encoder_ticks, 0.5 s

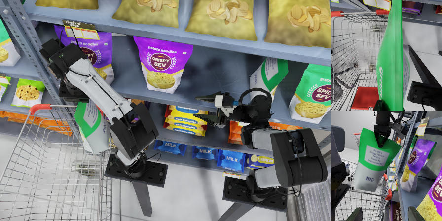R joints 21 78 15 72 -72 -6, 181 35 213, -6 100 4, 97 4 24, 53. L joints 56 76 80 -86 0 45, 132 394 220, 9 11 -99, 19 -98 -10, 16. Camera -294 43 1095, 45 9 -89, 20 -98 0
2286,2940,2218,2867,1225,1980,53,2680,2911,2953,1075,2054,2559,16

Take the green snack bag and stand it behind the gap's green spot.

2295,2950,2198,2866,1216,1985,52,2404,2796,2900,1052,2058,2911,10
